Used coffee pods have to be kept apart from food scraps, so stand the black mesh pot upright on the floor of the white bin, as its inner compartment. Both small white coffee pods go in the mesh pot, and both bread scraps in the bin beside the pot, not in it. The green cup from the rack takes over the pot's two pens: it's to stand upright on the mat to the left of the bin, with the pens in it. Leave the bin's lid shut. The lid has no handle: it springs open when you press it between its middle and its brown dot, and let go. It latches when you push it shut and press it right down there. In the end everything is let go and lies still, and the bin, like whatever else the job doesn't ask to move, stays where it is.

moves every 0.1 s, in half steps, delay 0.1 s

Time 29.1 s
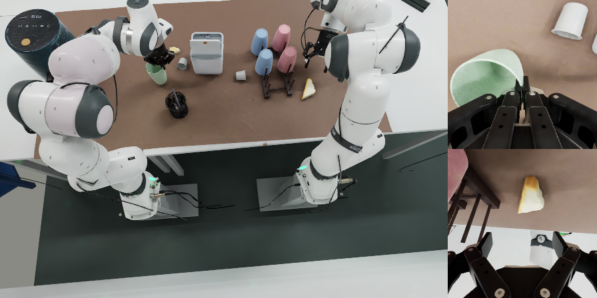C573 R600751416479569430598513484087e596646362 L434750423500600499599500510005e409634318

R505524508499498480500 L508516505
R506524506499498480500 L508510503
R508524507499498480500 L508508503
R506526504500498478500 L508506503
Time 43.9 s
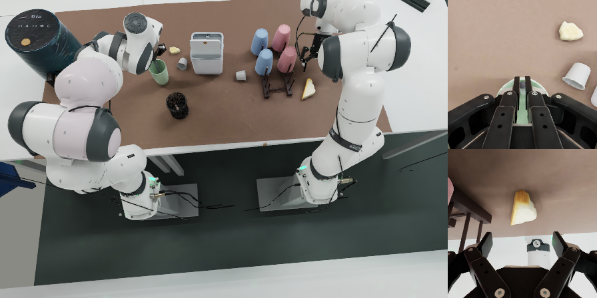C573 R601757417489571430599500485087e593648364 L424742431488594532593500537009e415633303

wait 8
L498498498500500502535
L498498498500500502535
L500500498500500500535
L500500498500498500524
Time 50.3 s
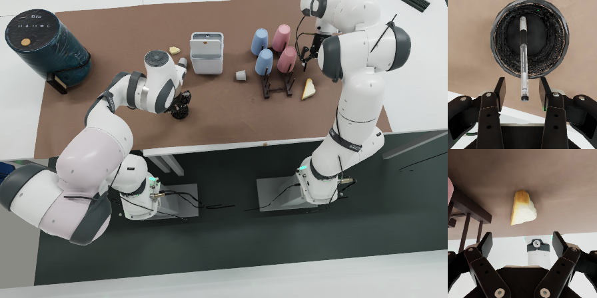C573 R601757417489571430599500485087e593648364 L452748370499600500592501538044e411641265

L498496502
L498496502
hold
hold
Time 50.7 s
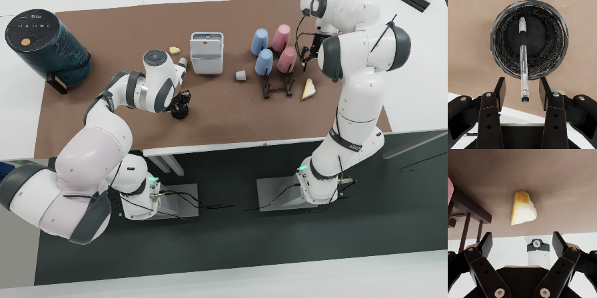C573 R601757417489571430599500485087e593648364 L452747371500600499593500538044e411641265

hold
hold
L500498498500500500460
L500498498500500500460
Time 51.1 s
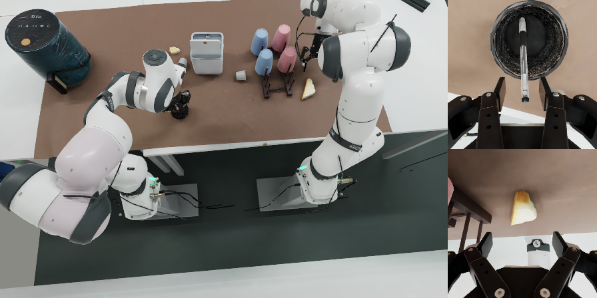C573 R601757417489571430599500485087e593648364 L452747371500600499593500538042e411641265

L500498498500500500460
L500498500500500500473
L500498500500498500487
L500498500500498500490
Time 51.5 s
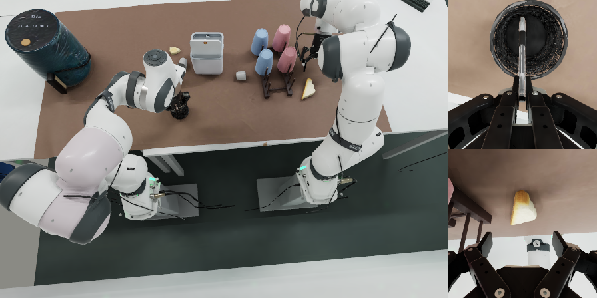C573 R601757417489571430599500485087e593648364 L452747371500600499593500537010e411641265

L500498500500498500490
L500498500500500500490
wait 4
L500472500
L500448500
L498408500
L494378500
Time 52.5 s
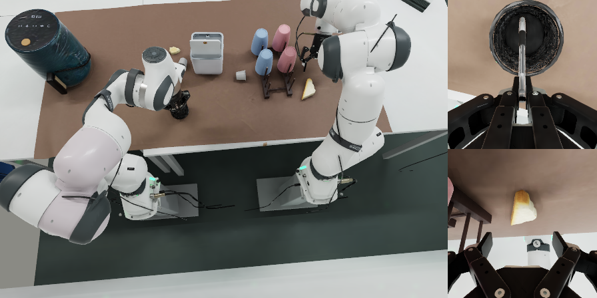C573 R601757417489571430599500485087e593648364 L453742371502600498592499538010e410641264

L488358503
L481350509504500506490
L469382534498500506490
L457416559492500505490
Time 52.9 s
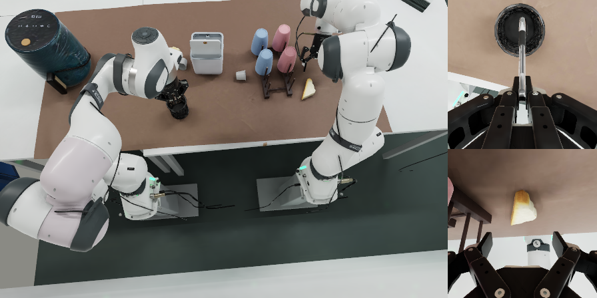C573 R601757417489571430599500485087e593648364 L454721370504600498593497537010e409643261

L450448577486498503490
L449474592480500503491
L450488603476502500490
L454494609474502500491
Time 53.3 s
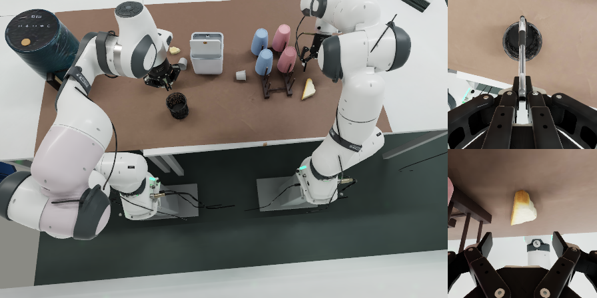C573 R601757417489571430599500485087e593648364 L448712380507600493592496539010e410639269

L466500584480502503490
L466498584480502503490
L462494583480504503491
L455488593480504501490
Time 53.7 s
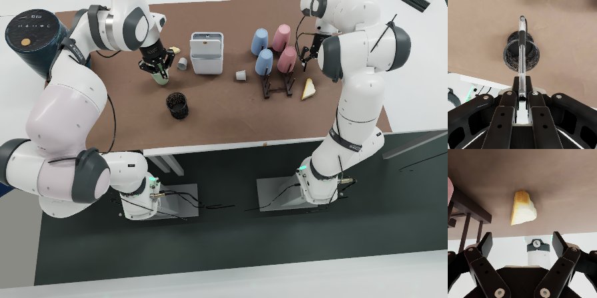C573 R601757417489571430599500485087e593648364 L445711391510598484592497539010e410634286

L460494575484504503490
L458496581482502501491
L458498585480504501491
L453494595480504501490
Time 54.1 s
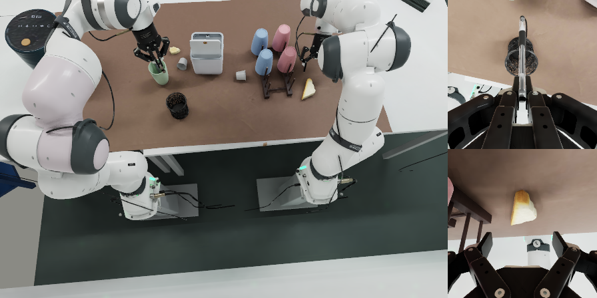C573 R601757417489571430599500485087e593648364 L440708400514596476592497539010e409632300

L460498579484504503490
L462520581484504503491
L462540581482504501491
L463542569484504501491
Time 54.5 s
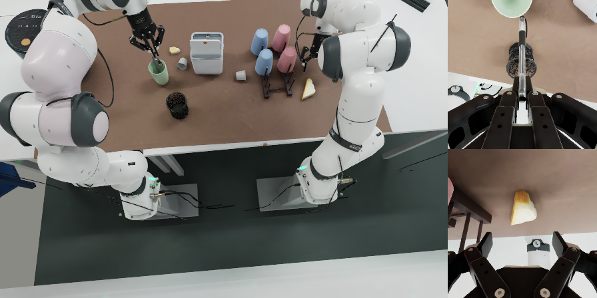C573 R601757417489571430599500485087e593648364 L437708410516594469592497539010e407633314

L468564554488502503491
L475582536494502506491
L480572521498504506491
L483580515502504506491
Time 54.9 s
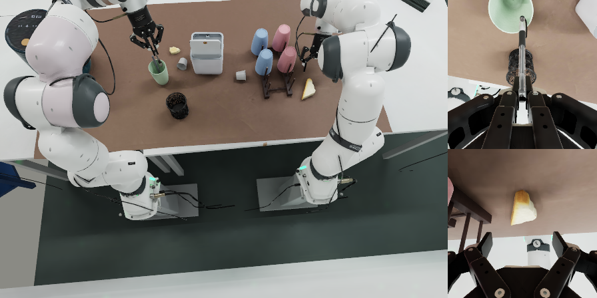C573 R601757417489571430599500485087e593648364 L435717416518591464592498540010e405635323

L483588509501504508491
L484580505501504508491
L484580505501504508491
L486576505501504508490
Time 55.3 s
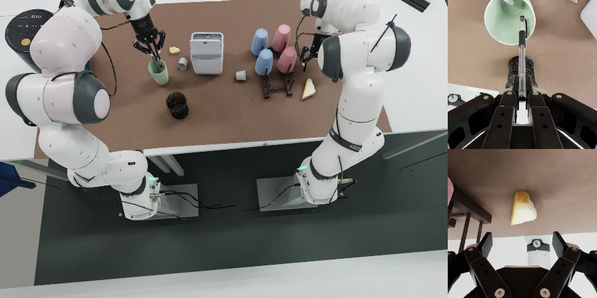C573 R601757417489571430599500485087e593648364 L434726416518591463592498540010e405636326

L486572505503504508491
L488566505503504508491
L488552505503504508490
L488546505501506508490
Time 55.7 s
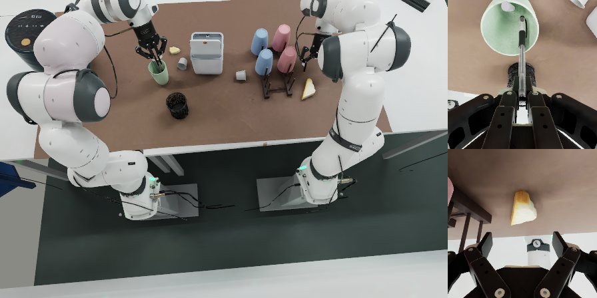C573 R601757417489571430599500485087e593648364 L434732416518591464592498540010e405636327

L486542505501506508491
L487542507504506506490
L487544507504504506491
L488544505502504506491
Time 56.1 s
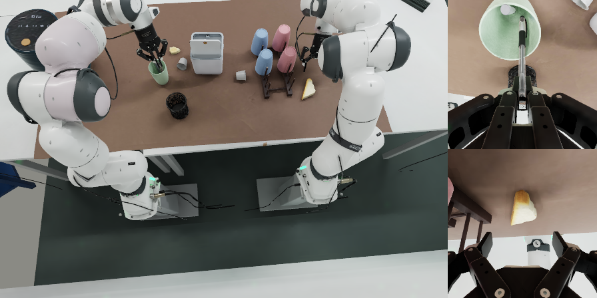C573 R601757417489571430599500485087e593648364 L434735416518592464592498540010e405636327

L488544505502504506490
L488538505502504506491
L487532507502504506491
L489528507502504506491
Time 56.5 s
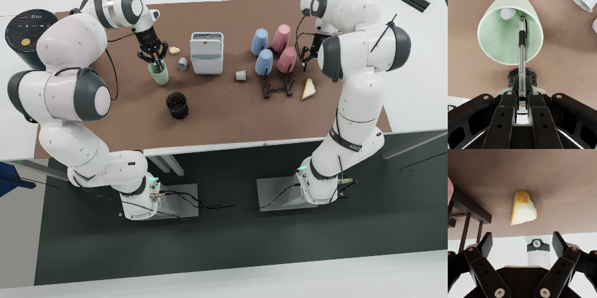C573 R601757417489571430599500485087e593648364 L434738415518591463592498540010e405636328

L489524507504504506491
L489524507504504506491
L489524507504504506491
L492520505502504506491
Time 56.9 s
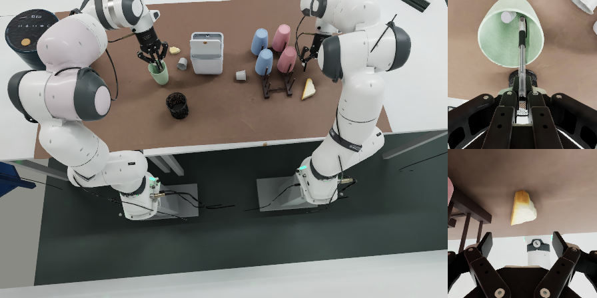C573 R601757417489571430599500485087e593648364 L433739416517592464592499539010e405637328

L496514504
L498508502
hold
hold
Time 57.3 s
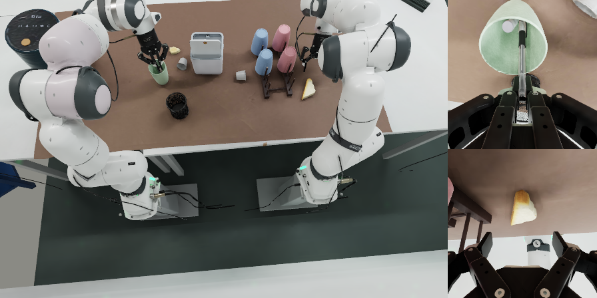C573 R601757417489571430599500485087e593648364 L433741416514592464593500538010e405637329

L498496502
L500496502
L500496502
L500496500
L500496500
L500496500
L500496500
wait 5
L498498498500500500535
L500498498500500500535
L498498498500500500535
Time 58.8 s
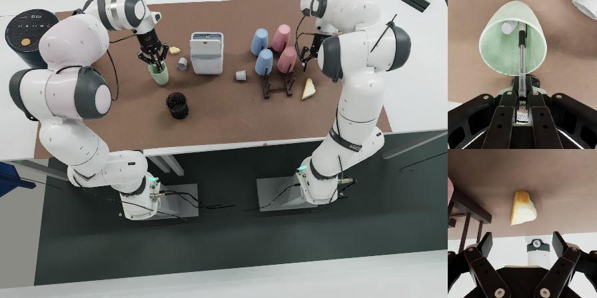C573 R601757417489571430599500485087e593648364 L433741416514592465593500538020e405637329

L498498498500500500524
L498498498500500500512
hold
hold
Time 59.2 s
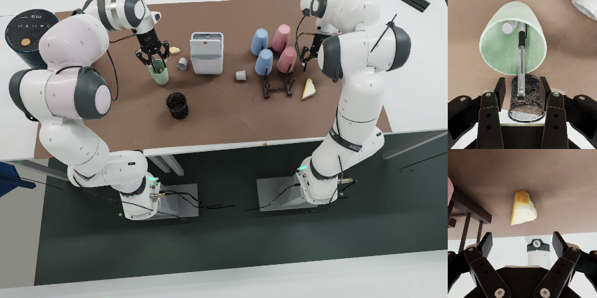C573 R601757417489571430599500485087e593648364 L432740416514592465593500538044e405637328

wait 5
L500474498
L500448498
L517426485504510494500
L532416472511520489500
L551438456517530481500
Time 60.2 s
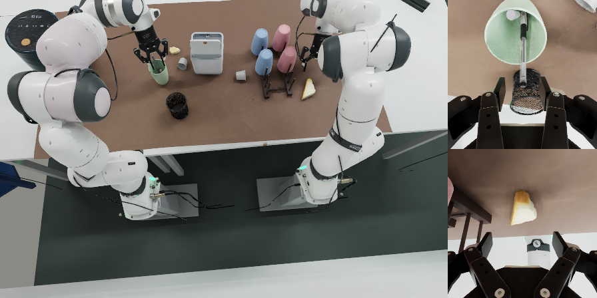C573 R601757417489571430599500485087e593648364 L433733415513593465594500534044e406635324

L565462441520538475500
L571488429522542472500
L571504429526542472500
L573512435528542472500
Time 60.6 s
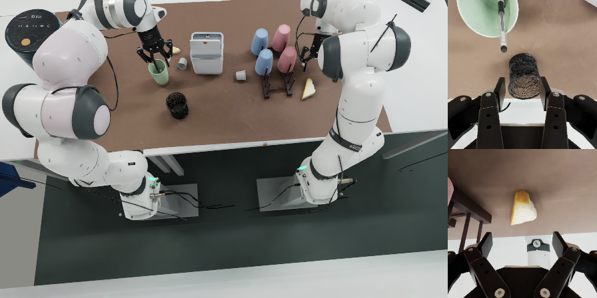C573 R601757417489571430599500485087e593648364 L442727406516594470598488514044e408633313

L575512441528542474500
L578514452530544474500
L579514460530544474500
L583518468530544476500
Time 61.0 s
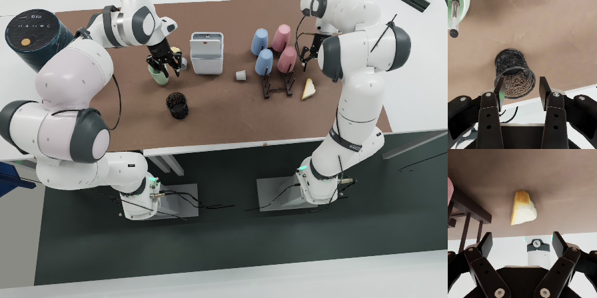C573 R601757417489571430599500485087e593648364 L452729398520596478597478489044e409632302

L584520474530544476500
L588522482532544478500
L589524487532544478500
L591526493532542480500
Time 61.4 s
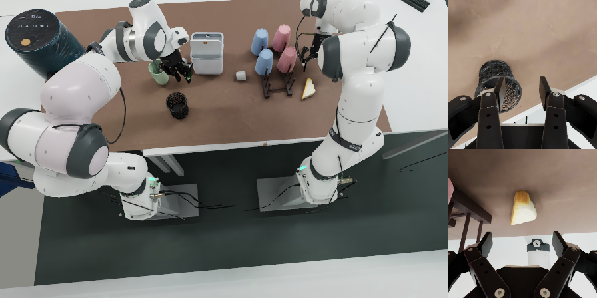C573 R601757417489571430599500485087e593648364 L464733395523596487589474464044e410632296

L590526497532542480500
L592526501532544480500
L594528505529544482500
L594530509529544484500
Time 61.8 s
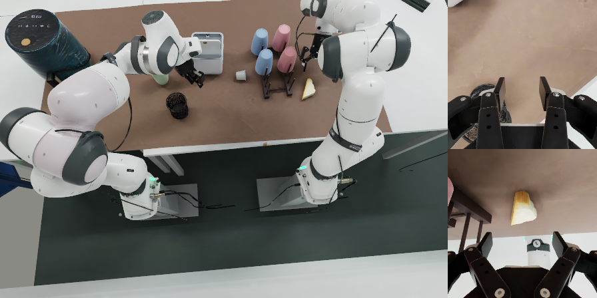C573 R601757417489571430599500485087e593648364 L476737394527596496577476441044e410632296

L595534515529544484500
L597536523529544486500
L594538527529544486500
L594536535529544488500
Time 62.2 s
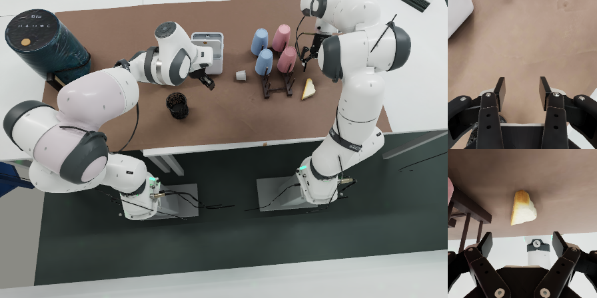C573 R601757417489571430599500485087e593648364 L488741395530595505560485421044e411632299

L591536539529542488500
L589532549529542490500
L588530557529542492500
L587528567531544494500
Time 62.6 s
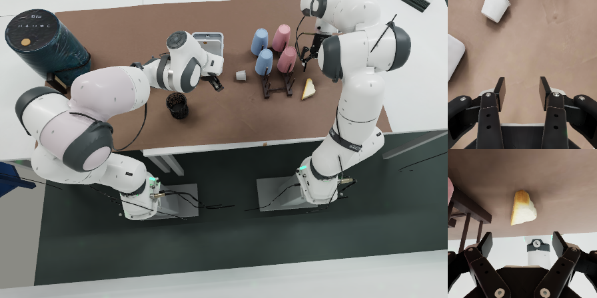C573 R601757417489571430599500485087e593648364 L498746400535593513541497409044e414633308

L585528575532544496500
L578526578530542498500
L571526573528536498500
L561522565522530498500
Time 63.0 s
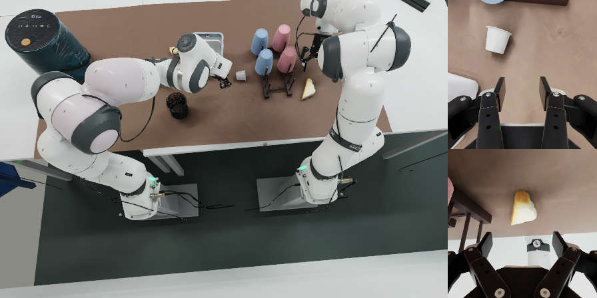C573 R601757417489571430599500485087e593648364 L507749408538590520521512403044e417635318

L552520556520524497500
L547516548516520497500
L541512543516518499500
L535512539514516499500
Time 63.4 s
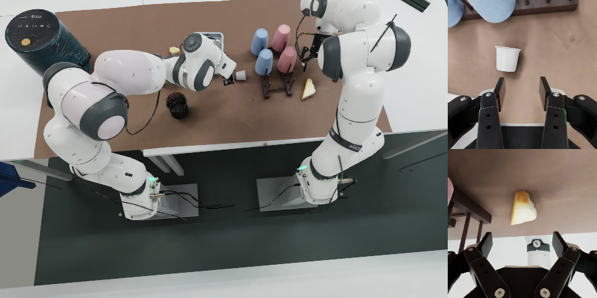C573 R601757417489571430599500485087e593648364 L512751414540589523511521403044e419637325

L530510532510512499500
L526510532508510499500
L524512532510510499500
L526512534510510499500
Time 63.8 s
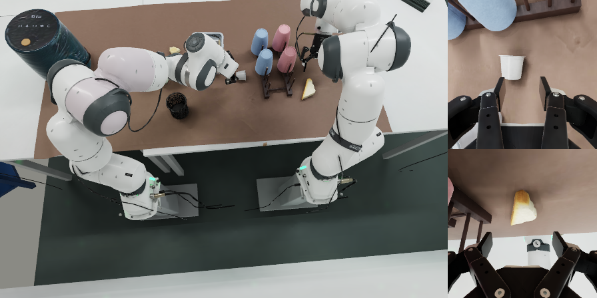C573 R601757417489571430599500485087e593648364 L515751416541588524505524403044e420639328

L526514534510510499500
L522514532508508499500
L518512527506504498500
L514510525
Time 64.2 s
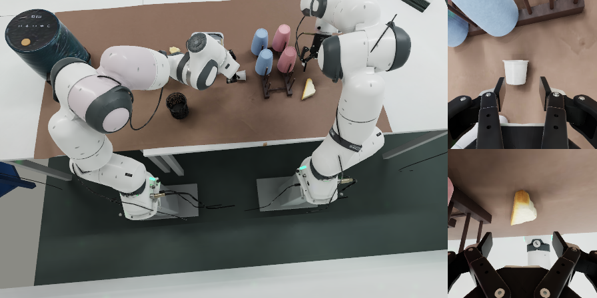C573 R601757417489571430599500485087e593648364 L516752418541587526502527404044e421639330

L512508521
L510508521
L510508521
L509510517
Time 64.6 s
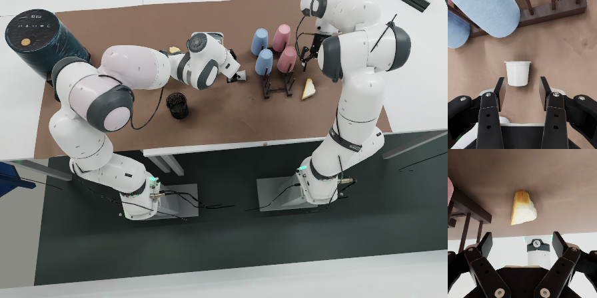C573 R601757417489571430599500485087e593648364 L517752419541587526502528404044e421640331

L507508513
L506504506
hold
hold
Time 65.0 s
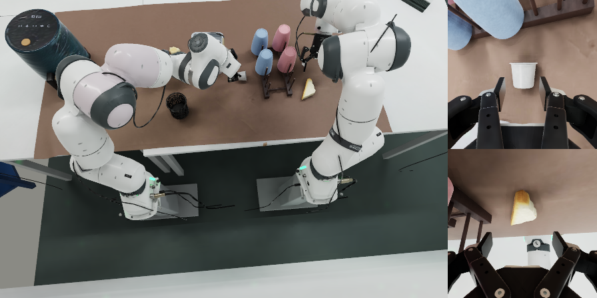C573 R601757417489571430599500485087e593648364 L518753420542587527502529404044e422641333

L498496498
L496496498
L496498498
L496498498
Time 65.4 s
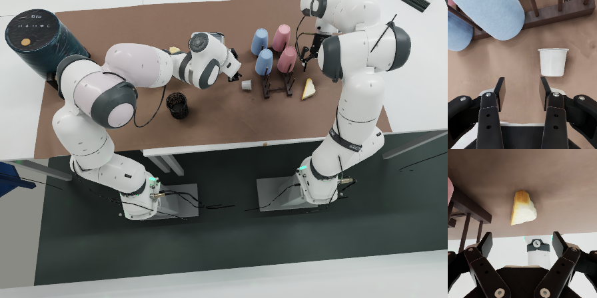C573 R601757417489571430599500485087e593648364 L518753421542587527502529404044e422641333

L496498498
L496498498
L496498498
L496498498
